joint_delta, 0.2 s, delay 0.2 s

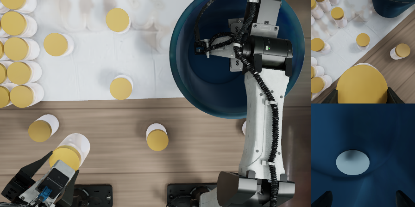R joints -7 126 108 -66 8 -102, 446 -256 78, 9 -15 -98, 99 9 8, 74. L joints 10 65 89 -87 28 44, 217 138 315, 48 -39 -79, -65 -76 -2, 54. Camera 431 -17 855, -18 -3 -98, 0 -100 3

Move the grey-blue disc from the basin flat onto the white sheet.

R508510471507538490499 L505496495492480506488
